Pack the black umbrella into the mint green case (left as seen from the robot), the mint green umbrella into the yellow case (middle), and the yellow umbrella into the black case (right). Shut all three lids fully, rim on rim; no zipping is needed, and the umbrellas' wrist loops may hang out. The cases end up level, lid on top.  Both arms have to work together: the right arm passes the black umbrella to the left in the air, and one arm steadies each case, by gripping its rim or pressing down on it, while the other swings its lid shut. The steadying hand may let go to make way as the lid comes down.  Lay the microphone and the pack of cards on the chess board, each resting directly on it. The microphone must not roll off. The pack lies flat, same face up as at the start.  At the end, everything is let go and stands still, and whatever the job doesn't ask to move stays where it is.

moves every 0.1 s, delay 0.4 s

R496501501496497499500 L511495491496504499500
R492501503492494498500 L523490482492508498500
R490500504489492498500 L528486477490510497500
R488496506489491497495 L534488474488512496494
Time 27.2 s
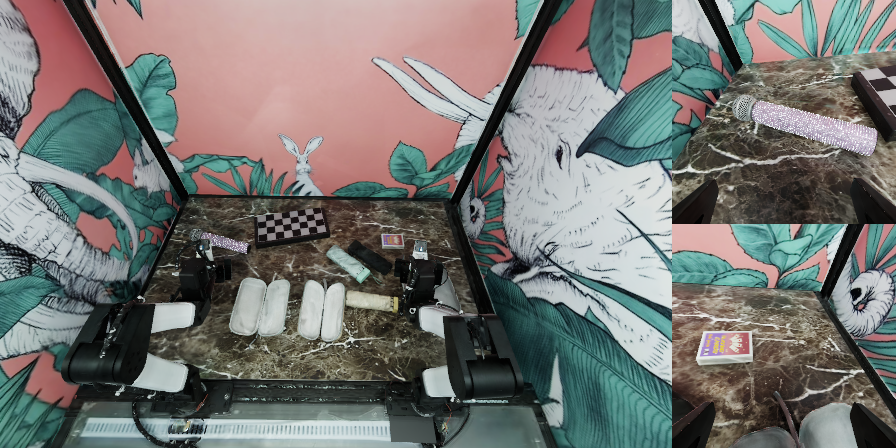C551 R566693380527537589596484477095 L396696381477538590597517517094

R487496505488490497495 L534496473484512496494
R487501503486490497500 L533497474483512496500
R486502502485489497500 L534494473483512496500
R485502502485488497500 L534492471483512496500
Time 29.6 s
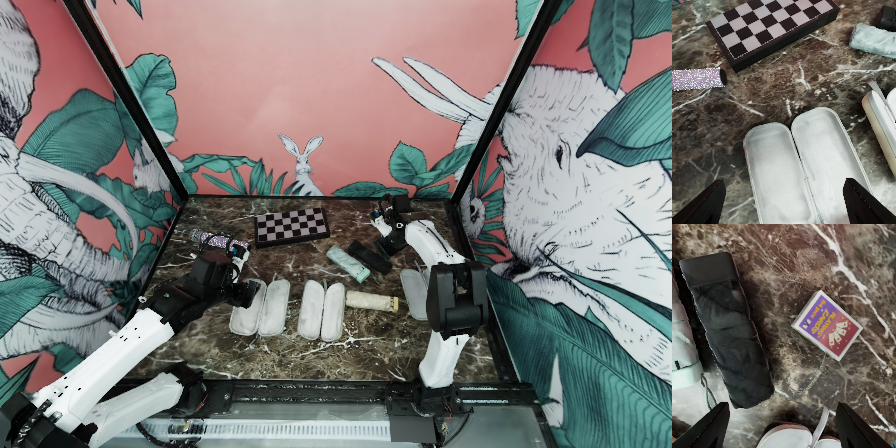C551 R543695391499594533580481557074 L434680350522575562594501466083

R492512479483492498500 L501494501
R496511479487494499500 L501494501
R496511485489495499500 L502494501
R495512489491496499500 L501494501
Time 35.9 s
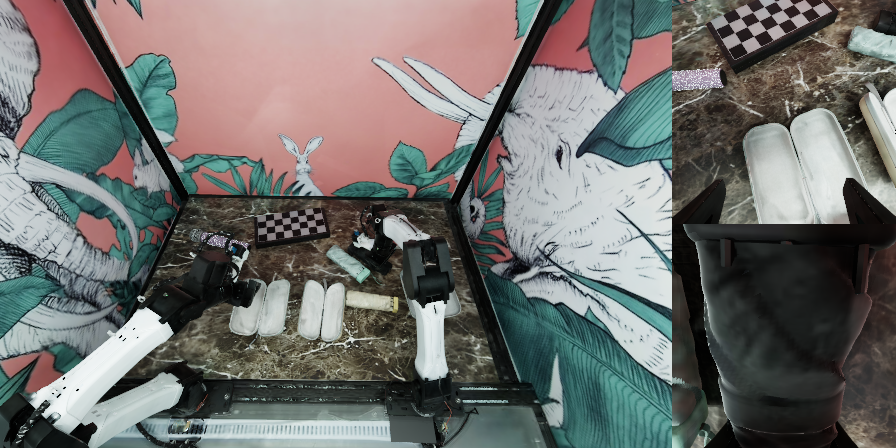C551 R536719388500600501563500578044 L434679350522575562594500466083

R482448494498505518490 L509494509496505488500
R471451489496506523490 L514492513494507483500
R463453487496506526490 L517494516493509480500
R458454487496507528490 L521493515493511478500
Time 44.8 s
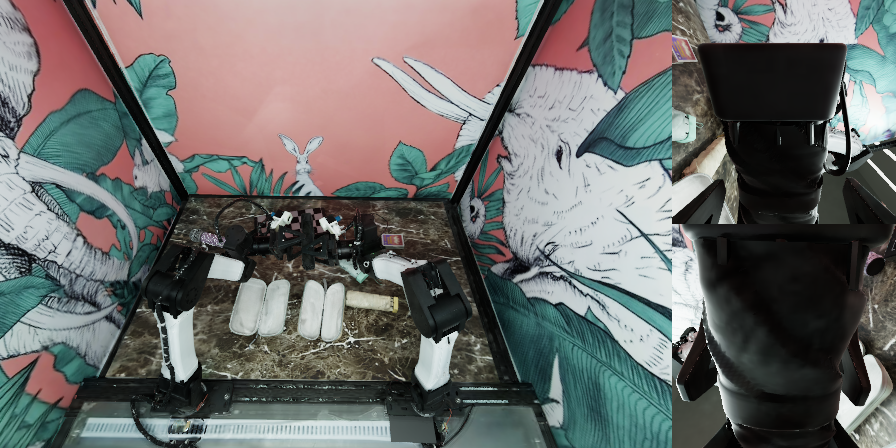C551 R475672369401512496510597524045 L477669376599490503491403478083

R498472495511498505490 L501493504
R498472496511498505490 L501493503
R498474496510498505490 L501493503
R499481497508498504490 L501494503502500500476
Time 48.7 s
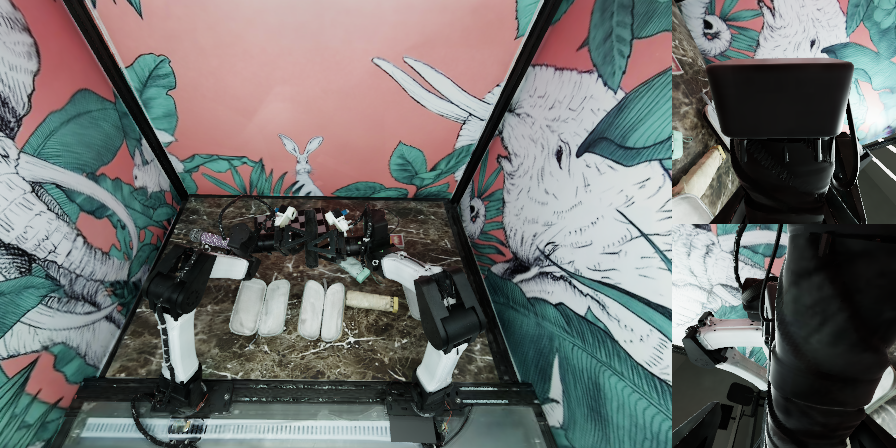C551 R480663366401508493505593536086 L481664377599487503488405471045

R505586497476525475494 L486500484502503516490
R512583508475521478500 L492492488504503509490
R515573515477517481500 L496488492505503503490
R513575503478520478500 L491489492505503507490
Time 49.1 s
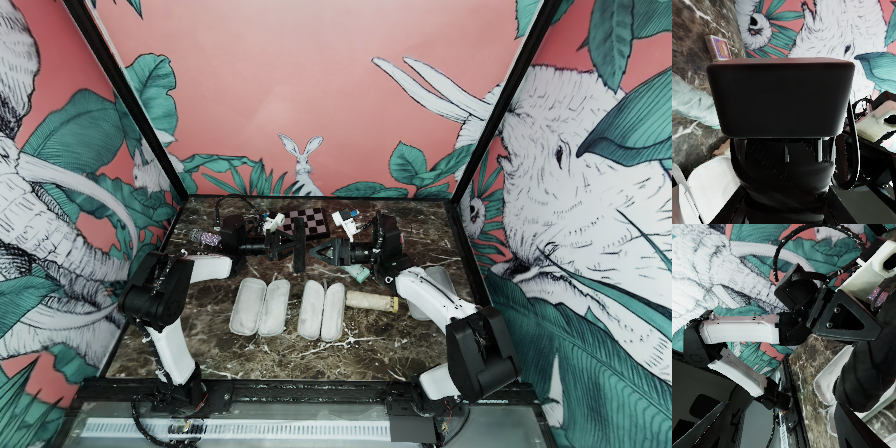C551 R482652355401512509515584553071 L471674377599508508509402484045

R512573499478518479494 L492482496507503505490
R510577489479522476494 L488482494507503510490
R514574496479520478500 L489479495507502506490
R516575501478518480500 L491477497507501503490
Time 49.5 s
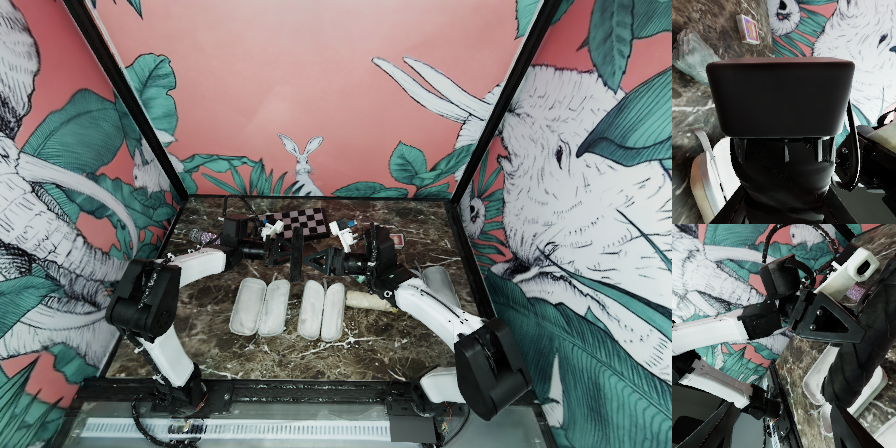C551 R480657354404520520527584548067 L469679372597522505523403488045

R520573508478516481500 L494475498507501499490
R520572508478514482500 L497473501508501497490
R518571505478511483500 L498471503508501496490
R515576495479517479500 L493474500508501503490
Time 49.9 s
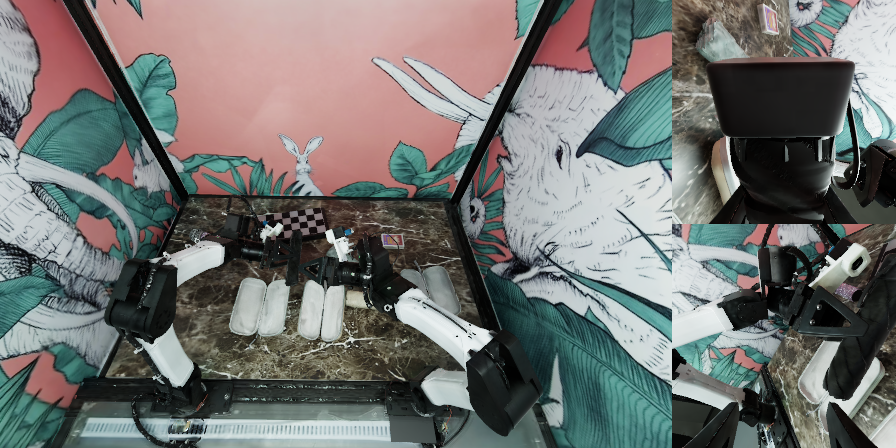C551 R478658349407524528535582546061 L467682370594533503534406489045

R515575494479516479494 L493473501508501502490
R516574495479515480494 L494471502508501500490
R521570504480514481500 L496470502508501497490
R522571506480513482500 L497471503508501496490
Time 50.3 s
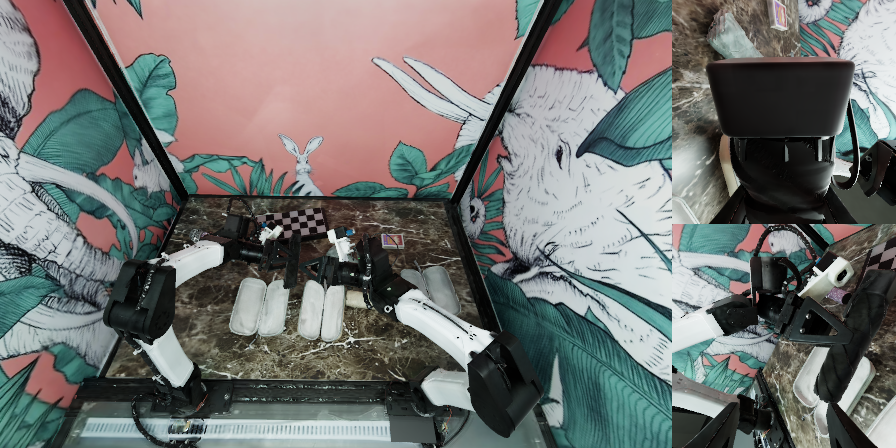C551 R478660350409527532539581543061 L466684369593537502537408490045

R521570504480512482500 L498469505508501495490
R520569503480511483500 L499468506509501494490
R518576494481517478500 L493472503507501502490
R517575493481516478500 L493473503507501502490
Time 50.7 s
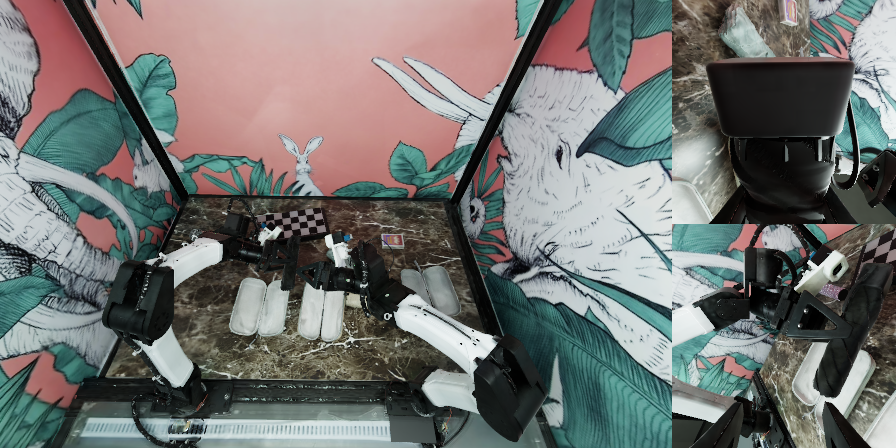C551 R477661348411529535542581541055 L465684368590543501542410490045

R519574495481515478500 L494472503507500500490
R524571505482514480500 L497474503507500497490
R524571506482513480500 L498474503506500496490
R524569505482512481500 L499473503507500495490
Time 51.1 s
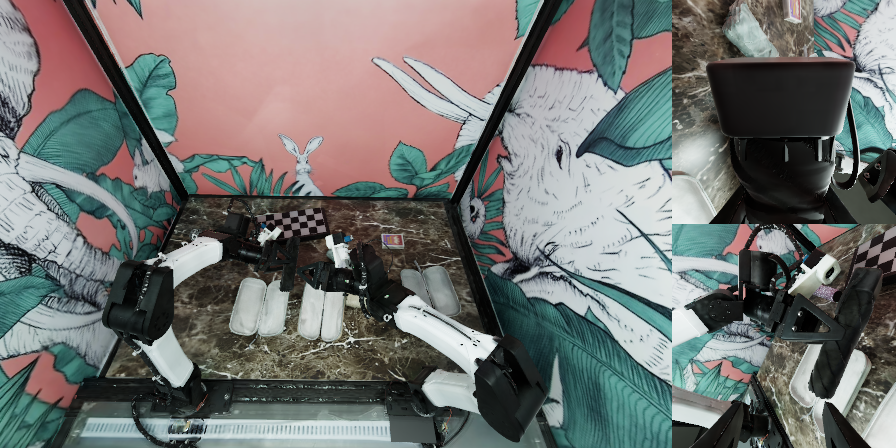C551 R476662347413531537545581539055 L464684368589546500545411490045

R523569504482511482500 L499472504507500494490
R520574495482517477500 L493476500506500502490
R520574495483517477494 L493476500506500502490
R521573496483515477494 L495475501506500500490
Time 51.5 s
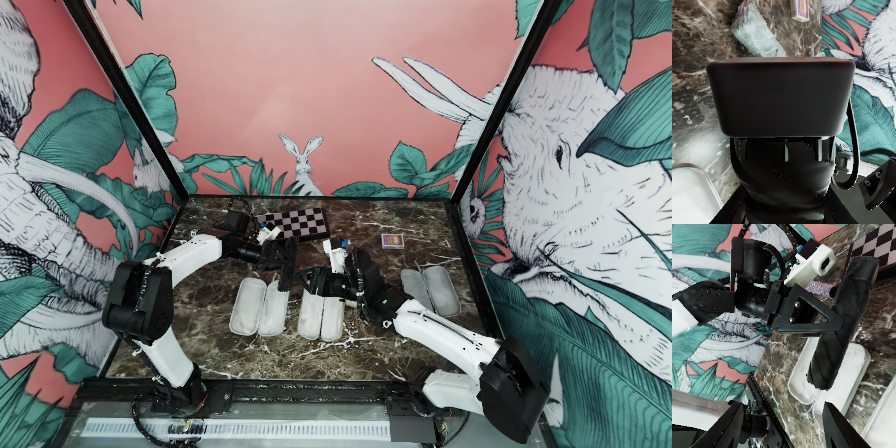C551 R476663346414533540548580537055 L463685367587549500549413490045

R527571504484515479500 L498472503507501497490
R528570505484513479500 L499471505507501495490
R527569504484512480500 L500470506508500495490
R526569503484511480500 L500471507508500494490
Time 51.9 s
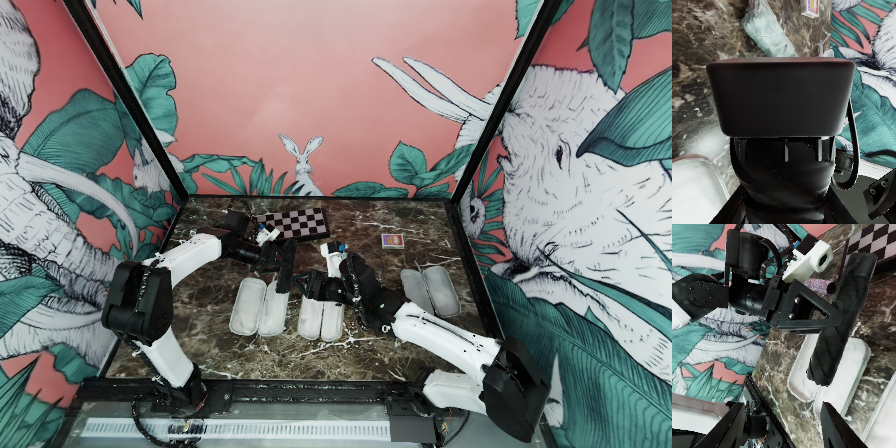C551 R474664343416535542550579534051 L462686366585553499553416491045

R525568503484511481500 L501471506507500494490
R525568503484511481500 L501471506507500494490
R525568503484510481500 L501471506507500494490
R525568503484510481500 L501471506507500494490
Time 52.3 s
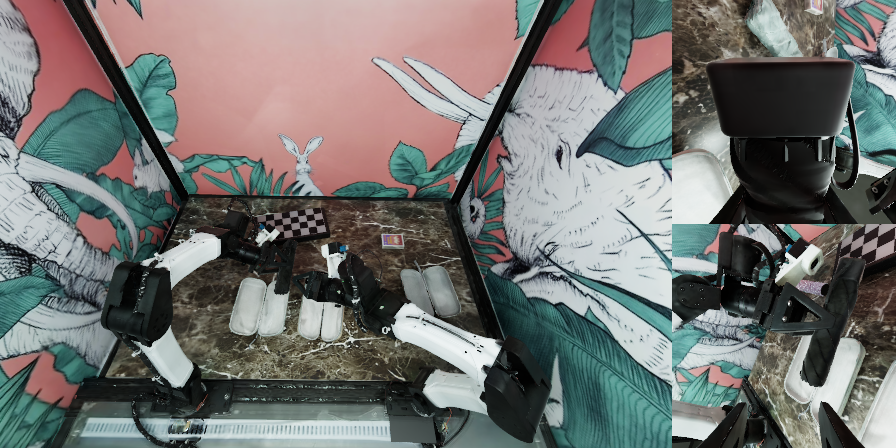C551 R475665344418537544553579532050 L461686366584555499555417491045

R525568503484510481500 L501471506507500494490
R522574493484516476500 L495476502506500502490
R522574493484516476500 L495478502506500502490
R523573495485515476500 L495485500504500502490
R529569504486515478500 L497493499
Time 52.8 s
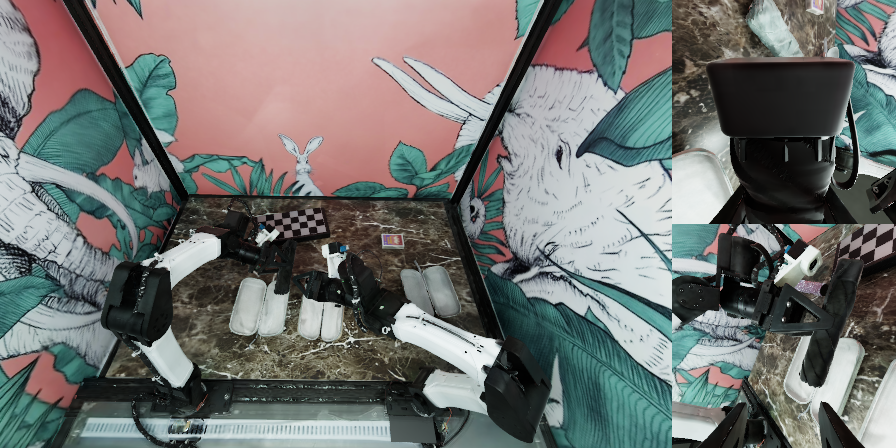C551 R475665344418537544553579532050 L461686366583555499555417491045

R530567506487514479500 L498497500
R529566505486512479500 L498497501
R526572495487517474500 L493501498500499507490
R526572494486517474494 L493500498500499507490
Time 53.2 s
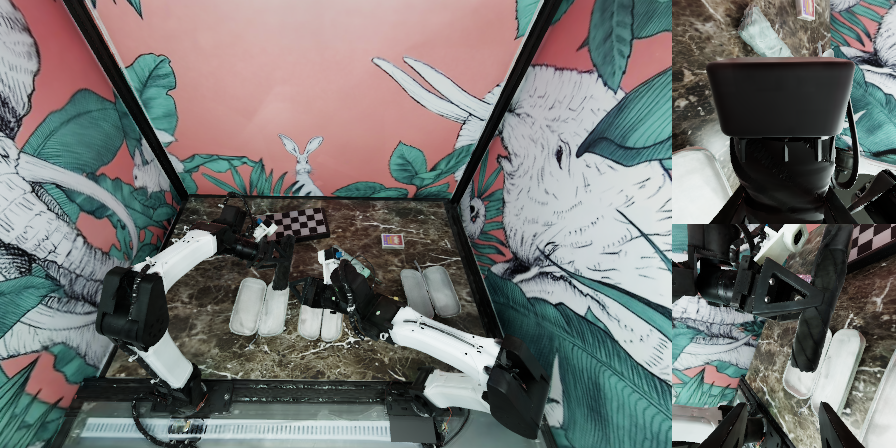C551 R473667341421540546556578529050 L460681366583556501556418486045

R526570496487516475494 L494499499500500506490
R530566506488515477500 L498496499
R528569499489520473500 L493499496500500509490
R527568498489518474500 L494500496500500508490
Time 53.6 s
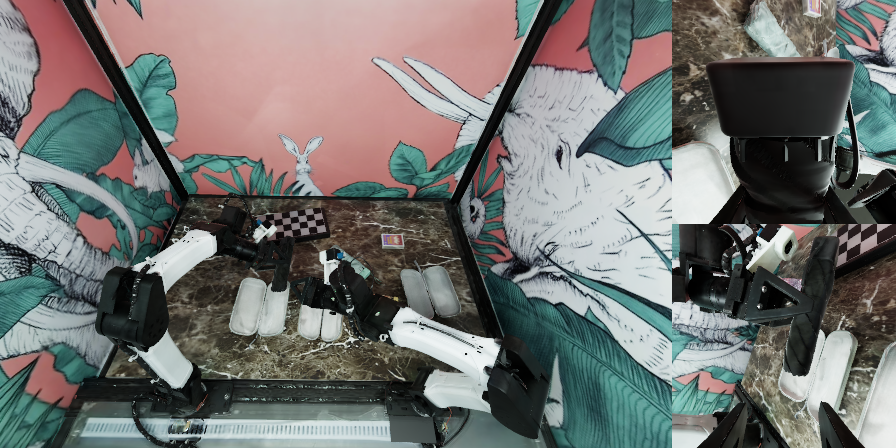C551 R473668340423542548559577526049 L459682365580559501559420488045

R525573490489522469500 L489504492499500514490
R529569499491521471494 L492502494499500511490
R529571494492524467494 L489504491498500516490
R534567500493522470500 L493501492499500512490
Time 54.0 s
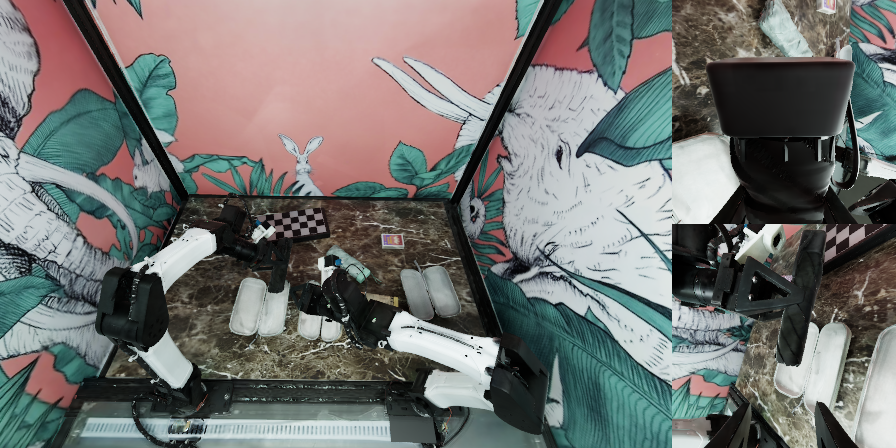C551 R473670338427545551562575522044 L458683365577564501563423489045

R533569495494525467500 L489504489498500516490
R537564500496522469500 L491503492499500512490
R538559503497518471500 L488505490498500517490
R542554510498516474500 L485506488498500521490
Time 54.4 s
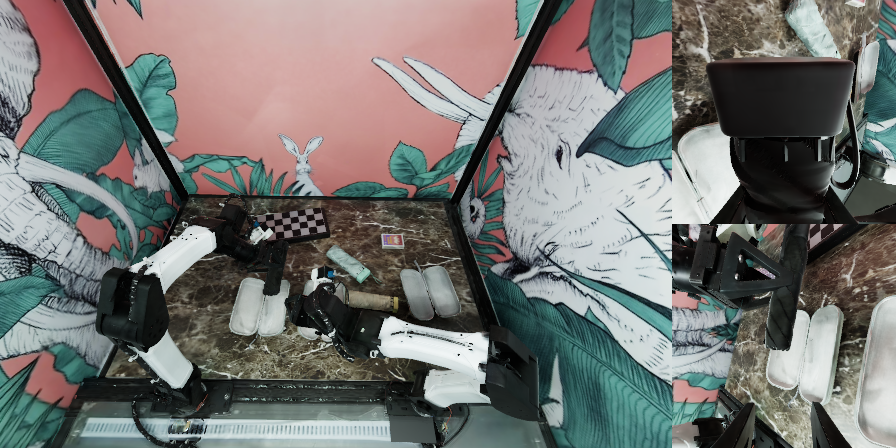C551 R469675332435554554570571513039 L454685363567574500574433491045

R541550512498514475500 L482509486497500525490
R539550510498512476500 L478511484495499527490
R538549509498511476500 L475513484495497528490
R537549509498511476500 L474514483494496529490
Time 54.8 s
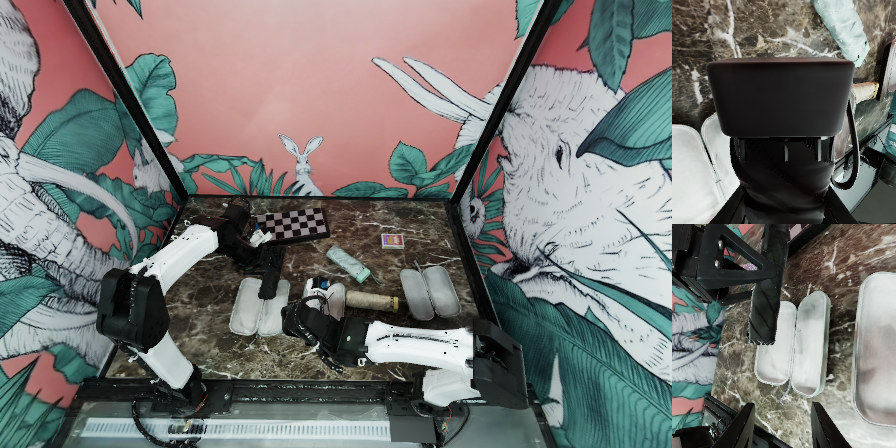C551 R468679328444560558575566505039 L451687361556583498583444492045

R537549509498511476500 L473516483494496529490
R537549509498511476500 L473516483494496530490
R537549509499510476500 L472517484494496530490
R537548509499510476500 L471518484493495530490
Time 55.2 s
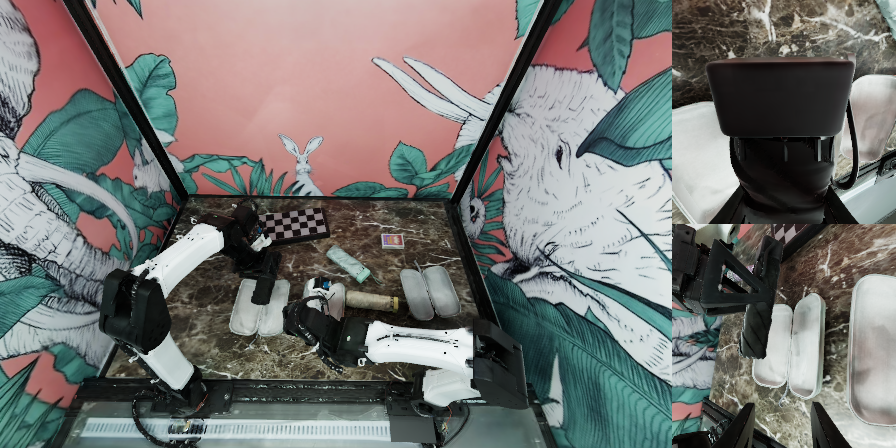C551 R469679329445560558575566503039 L447690357535594495593465490045

R537549509499510476500 L472519485493495528490
R537549509499510476500 L473518486494495526490
R537549509499510476500 L476516487495496522490
R537549509499510476500 L480517487495497518490
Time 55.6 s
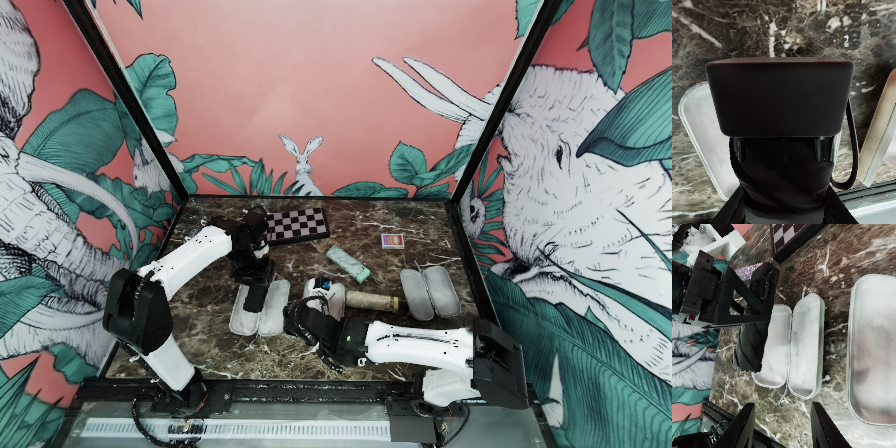C551 R469679329446560559575566502039 L442693353511599493599488491045

R537549509498510476500 L482518487494497514490
R535546507498509477500 L484519487494497512490
R532539504498507480500 L486519489495497511490
R529532504499506483500 L488519490495498511490
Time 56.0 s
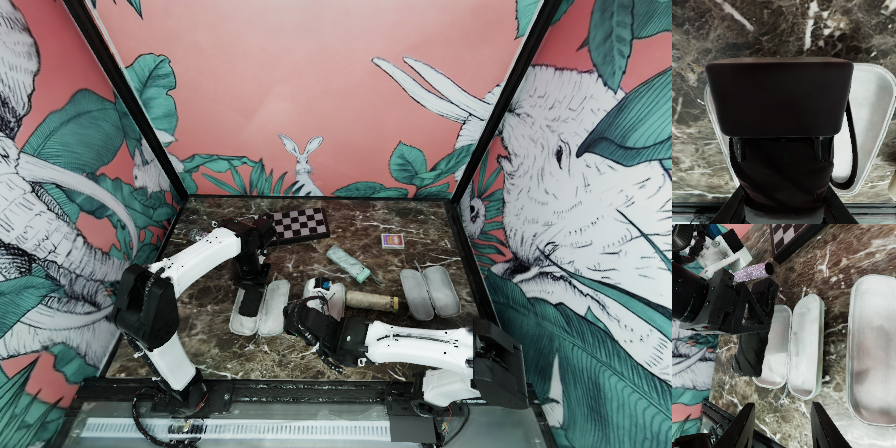C551 R469679329446560559575566502039 L438696351494599491600505493045

R528530504499506484500 L488519491496498510490
R528530503499506484500 L489516491496498510490
R527530503499506484500 L489513491496498509490
R527530503499506484500 L490510492496498508490
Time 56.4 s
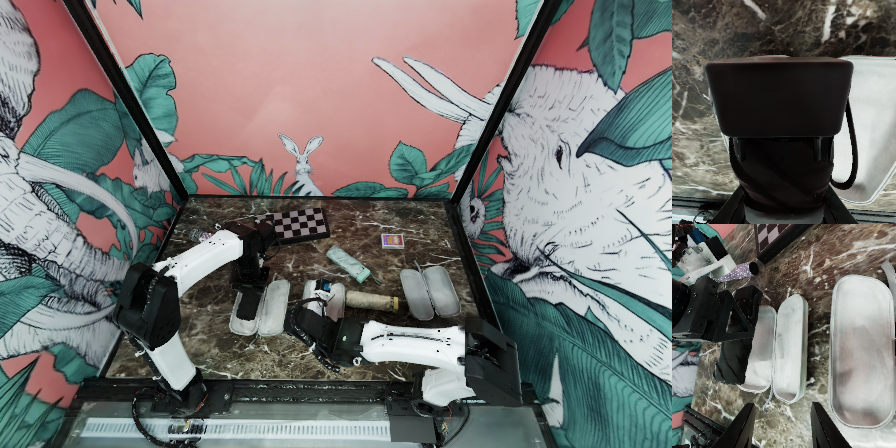C551 R471684330452564560580561500039 L436698350490599489599510494045

R527530503499506484500 L490510492496498508490
R527530503499505484500 L490510491496498508490
R527530503499505484500 L490510491496498508490
R527530503499505484500 L490510491496498508490
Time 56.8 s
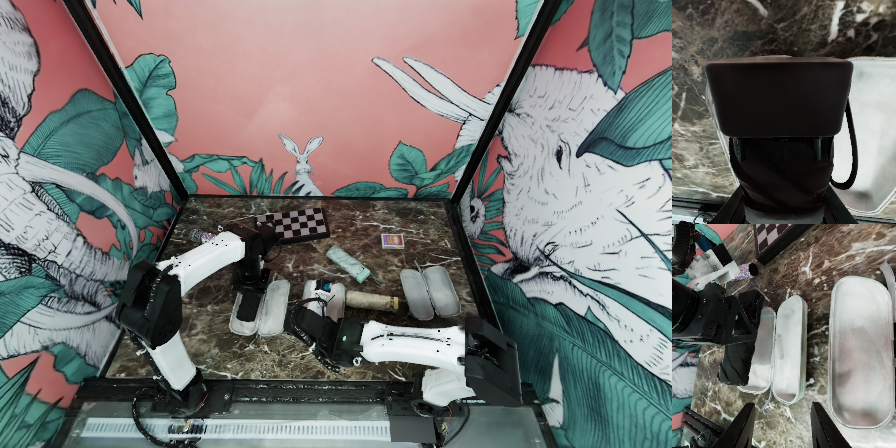C551 R471684330452564560580561499039 L435700350488599489599512494045

R526530502499505484500 L490510491495499508490
R526530502499505484500 L490510491495499508490
R527530503499505484500 L491508491496499507490
R527530503499505484500 L492506492496499506490
R527530503499505484500 L492505492497499506490
R526530502498505484500 L493504492497499505490
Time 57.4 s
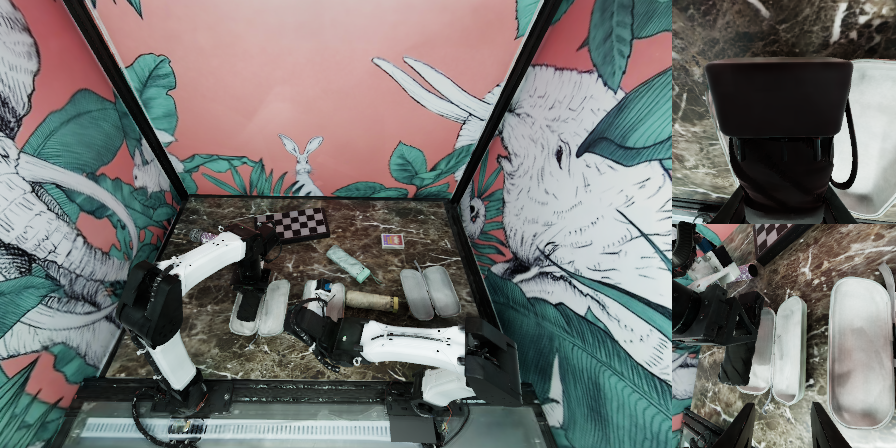C551 R471684330452564561580561499039 L435701350487598489599513494045

R526530502498505484500 L493504492497499505490
R526530502499505484500 L493505492497499505490
R526530502499505484500 L493504492497499505490
R526530503499505484500 L493504493497499505490
R526530503499505484500 L493504493497499505490
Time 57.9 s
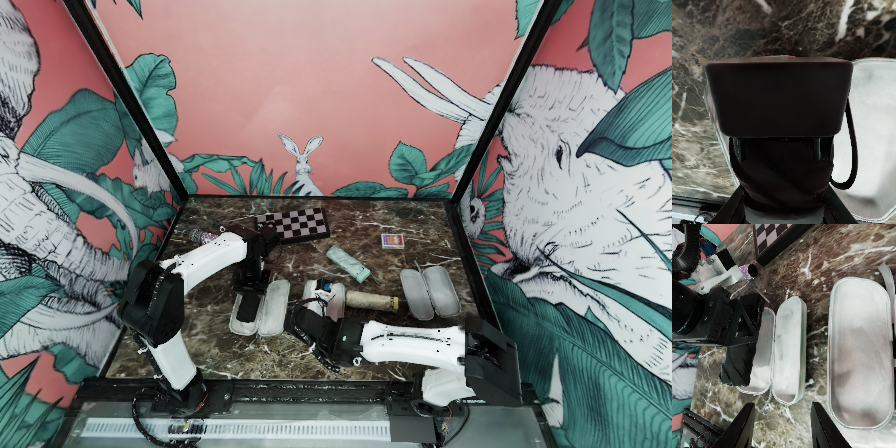C551 R471684330452564561580560499039 L435702349486598488599514494045

R526530503499505484500 L493504493497499505490
R526530503499505484500 L493504493497499505490
R526530503499505484500 L493504493497499505490
R526530503499505484500 L493504493497499505490
R526530502499505484500 L494504493497499505490
R526530503499505484500 L495503494497500504490
R526530503499505484500 L496501495498500502490
R526530503499505484500 L497500497
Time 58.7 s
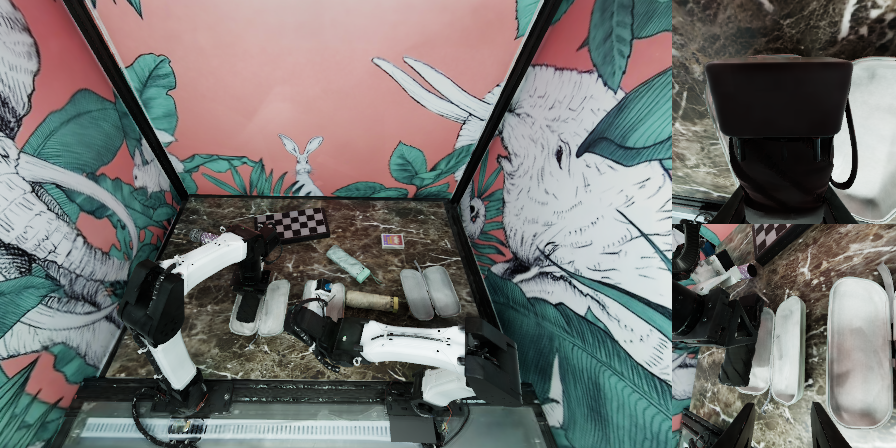C551 R471684330453564561580560499039 L434702349485598488599515495045

R526530502499505484500 L497500497
R526530502499505484500 L498499498
R524527502498504486500 L498500498
R521522502499504488500 L498499498
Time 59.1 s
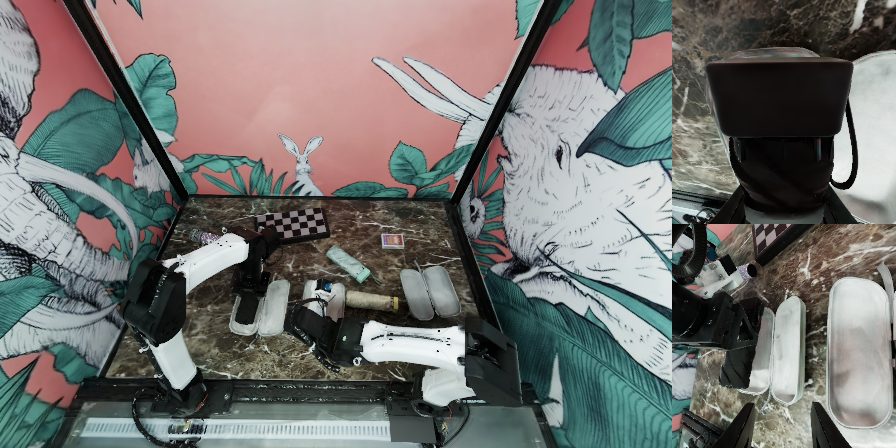C551 R471684330453564561580560499039 L433703348482597487598517495045

R520520501499503488500 L498499498
R519520501499503488500 L498499498
R519520501499503489500 L498499498
R519520501499503489500 L497501496
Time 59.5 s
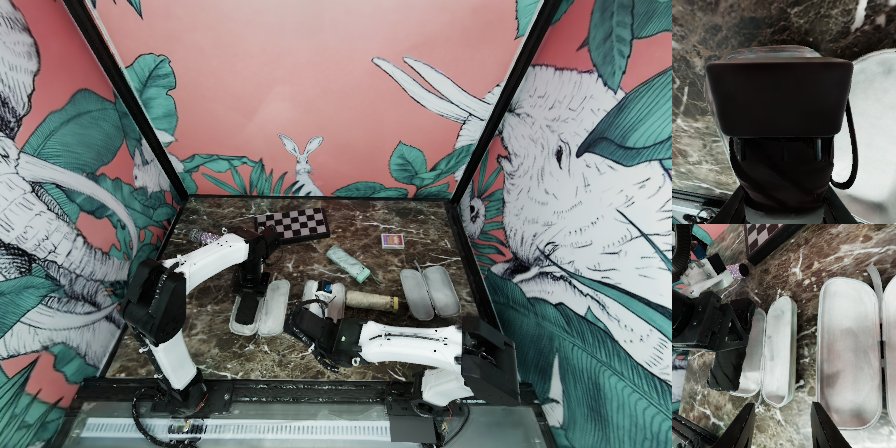C551 R473686330456566561582557498039 L433703348482597486598517495045

R519520501499503489500 L496503493
R519520501499503489500 L496504493
R519520501499503489500 L497502495
R519520501499503489500 L499501498
R517517501499503490500 L500500499504500499490
R512512500499502492500 L500500500504501499490
R507506500499501495500 L500499501505501499490
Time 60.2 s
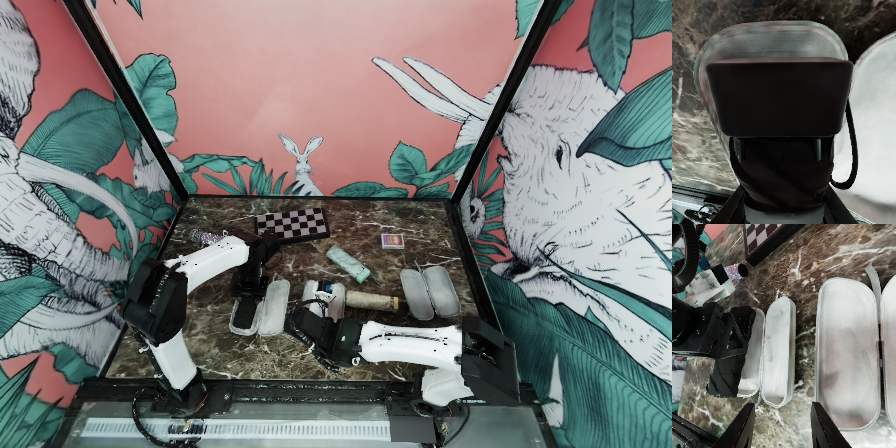C551 R473686330456566561582557498039 L432705345480597483598519494045

R505503500 L501498502505501498490
R503502500 L501498505505500498490
R502501500 L502499508505500497490
L502499509504500497490
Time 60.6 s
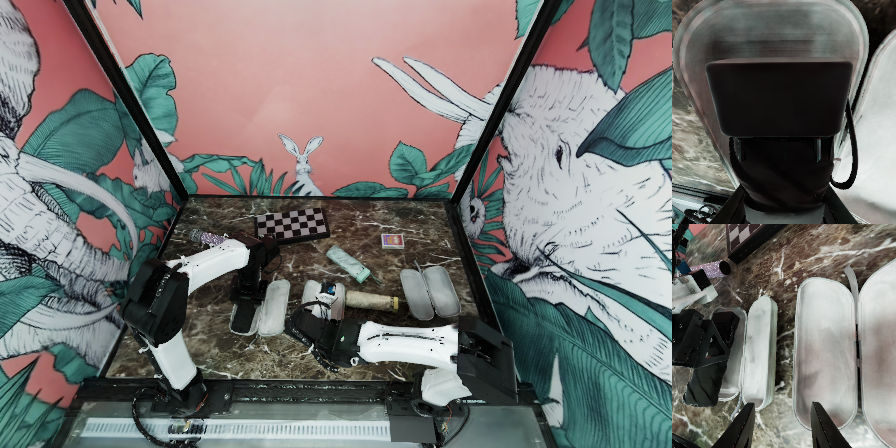C551 R477690330463569562586550496039 L431707343479596482598520493045

L500500509504500497490
L500501510503501496490
L500501510502501496490
L499502511502501495490
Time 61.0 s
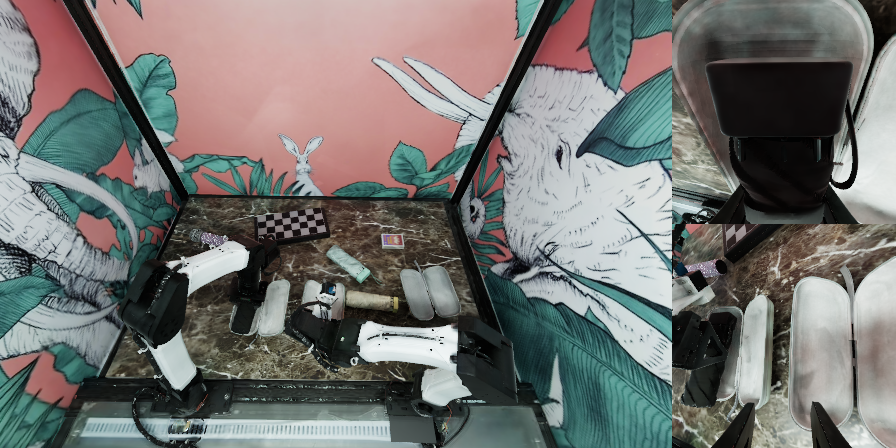C551 R477691330464570561587549496039 L431708343479596483598520494045

L499503512501501495490
L500503511501501494490
R499498501 L500504511502501493490
R499498501 L501506511503502492490
